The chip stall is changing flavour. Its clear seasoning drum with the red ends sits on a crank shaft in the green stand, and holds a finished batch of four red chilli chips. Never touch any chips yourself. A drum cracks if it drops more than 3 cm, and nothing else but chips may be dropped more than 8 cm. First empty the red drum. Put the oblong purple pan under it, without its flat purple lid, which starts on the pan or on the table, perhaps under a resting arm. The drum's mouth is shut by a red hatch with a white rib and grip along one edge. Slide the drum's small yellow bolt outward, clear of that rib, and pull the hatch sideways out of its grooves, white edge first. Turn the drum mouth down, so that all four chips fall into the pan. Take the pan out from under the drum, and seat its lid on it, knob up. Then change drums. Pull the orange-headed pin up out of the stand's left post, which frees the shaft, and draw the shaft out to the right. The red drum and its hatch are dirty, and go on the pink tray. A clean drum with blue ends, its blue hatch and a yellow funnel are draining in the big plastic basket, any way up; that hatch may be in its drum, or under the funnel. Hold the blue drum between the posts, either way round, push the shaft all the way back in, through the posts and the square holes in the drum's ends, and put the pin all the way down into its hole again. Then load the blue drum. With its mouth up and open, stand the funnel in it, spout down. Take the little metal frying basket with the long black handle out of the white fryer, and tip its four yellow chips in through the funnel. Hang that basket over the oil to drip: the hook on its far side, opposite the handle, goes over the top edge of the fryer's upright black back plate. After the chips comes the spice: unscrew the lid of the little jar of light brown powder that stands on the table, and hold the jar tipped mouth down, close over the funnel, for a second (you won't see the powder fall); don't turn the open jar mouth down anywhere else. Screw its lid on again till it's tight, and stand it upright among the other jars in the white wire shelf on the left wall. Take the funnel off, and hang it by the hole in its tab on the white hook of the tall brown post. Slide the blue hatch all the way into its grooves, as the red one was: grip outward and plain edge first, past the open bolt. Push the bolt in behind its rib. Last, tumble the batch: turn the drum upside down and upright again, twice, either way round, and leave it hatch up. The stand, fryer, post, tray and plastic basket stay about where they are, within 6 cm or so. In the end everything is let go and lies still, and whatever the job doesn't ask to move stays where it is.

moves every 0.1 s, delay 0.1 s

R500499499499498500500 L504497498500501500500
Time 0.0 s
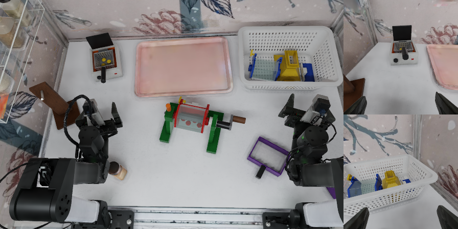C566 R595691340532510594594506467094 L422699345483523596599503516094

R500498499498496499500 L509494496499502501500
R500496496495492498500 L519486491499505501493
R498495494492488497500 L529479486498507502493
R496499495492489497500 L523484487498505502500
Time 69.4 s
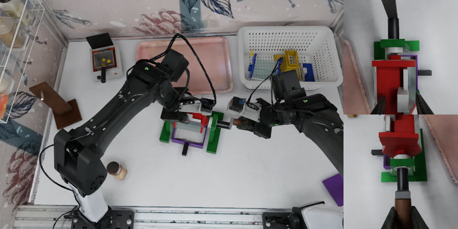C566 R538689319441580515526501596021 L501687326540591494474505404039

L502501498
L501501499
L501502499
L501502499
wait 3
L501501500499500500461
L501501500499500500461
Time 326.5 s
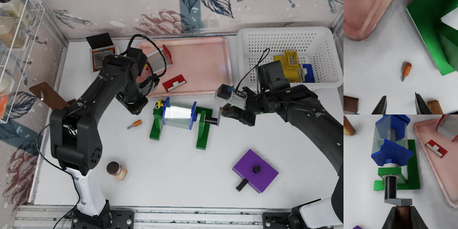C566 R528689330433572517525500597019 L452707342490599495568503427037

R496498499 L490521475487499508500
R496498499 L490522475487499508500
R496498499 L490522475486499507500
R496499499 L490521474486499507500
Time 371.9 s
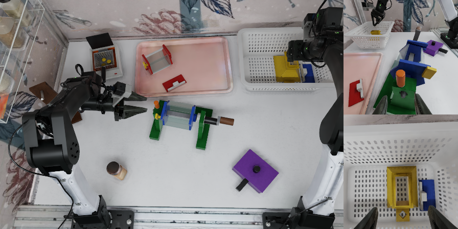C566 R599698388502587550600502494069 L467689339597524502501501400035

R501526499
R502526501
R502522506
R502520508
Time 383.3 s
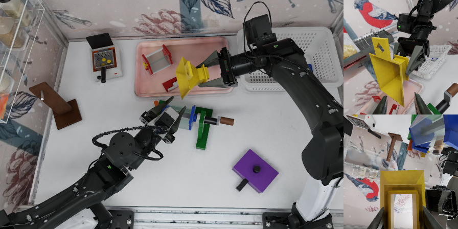C566 R507658343406534492518529406046 L495653323564498577572538442036

R501480489500498506490
R502482488499498505490
R502483488499498505490
R503482488499498505490
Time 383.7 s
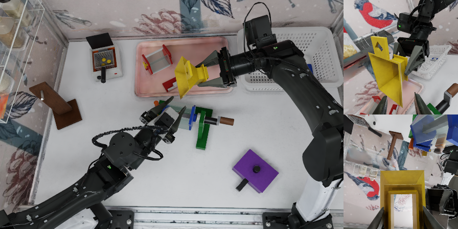C566 R507658344406532493517529406046 L495653323564498577572538442036

R503483487499498505490
R503482487500498504490
R503482487500497504490
R503482488500497504490
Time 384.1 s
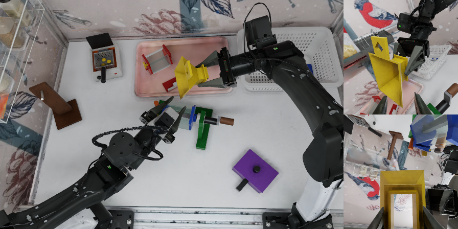C566 R507658343406532493517529406046 L495653323564498577572538442036

R503482488500498504490
R502482489500498505490
R502481489500498505490
R502482488500497505490
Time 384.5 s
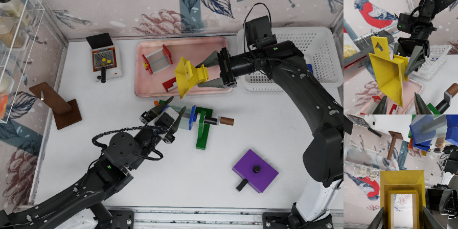C566 R507658343406532493517529406046 L495653323564498577572538442036

R503482488500497504490
R500500500500500500490 L500500500
hold
hold
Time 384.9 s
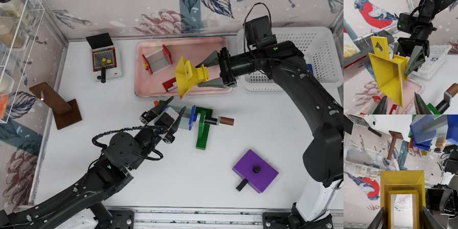C566 R507658344406532493517529406046 L495653323564498577572538442036

R500498499
R501498499
R501498498
R501493495499499502490
R502485489499498504490
R503480486499497505490
R503481487499497505490
R503481487499497505490
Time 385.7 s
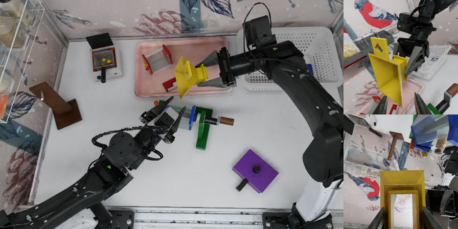C566 R507658344406532493517529406046 L495652323564498577572538442036

R503482487499497505490
R503482488499498504490
R503483488499498504490
R504483488499498504490
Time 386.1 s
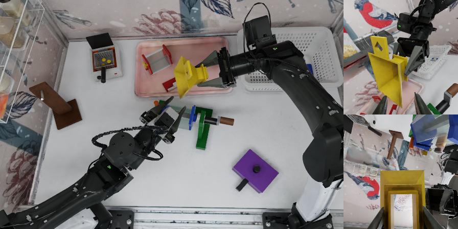C566 R507658343405531493517529406046 L495652323564498577572538442036

R504483488499498504490
R503483488499498504490
R503483488499498504490
R503483488499498504490
R504483488500498504490
R504483489500498504490
R503485490500498503490
R503490492499499502490
R503492493
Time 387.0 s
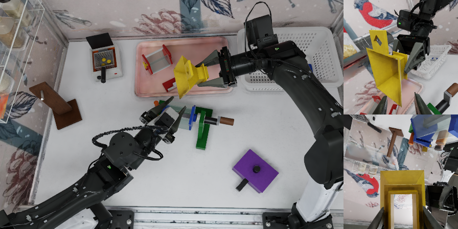C566 R507655342405530492517530406046 L495653323564498577572538442036

R503491493
R503491493
R503491493
R503491493
R503492493
R503492494
R502495496
R501499497
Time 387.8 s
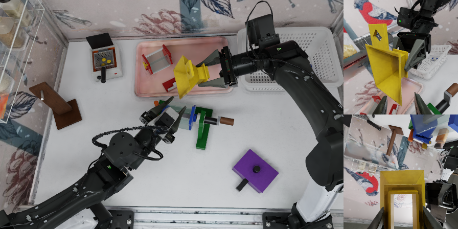C566 R507654341405529492517531406046 L495653323564498577572538442036

R501500498
R501500498
R501500498
R501500498
R501499498
R501499499
R501499499
R501499499
R501499499
R501499499
R501499499
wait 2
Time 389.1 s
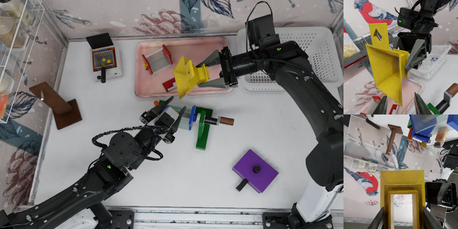C566 R507653341405529491517530406046 L495653323564498577572538442036

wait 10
L501500502
L503500504
L507500509
L510502514
